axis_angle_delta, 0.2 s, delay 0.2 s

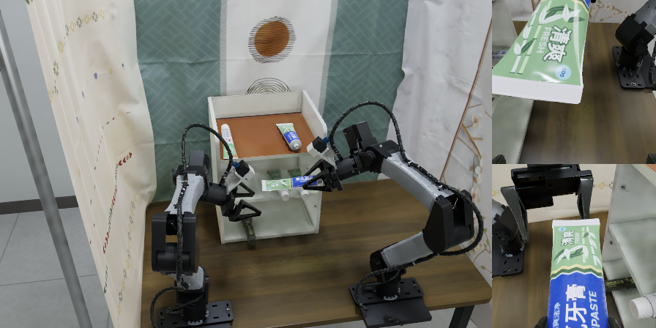R 172 -66 295, 14 90 -41, 99 -17 -4, 38. L 165 84 247, 2 -92 -40, -100 -4 2, 88. Camera -862 248 1061, 83 -12 -55, -15 -99 -1

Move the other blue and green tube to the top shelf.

right position: 2.5 0.3 5.8; rotation: -0.05 -0.09 -0.99 17.7; gripper: 0.0
left position: -0.6 0.8 0.8; rotation: -0.35 -0.06 0.93 2.8; gripper: 8.8
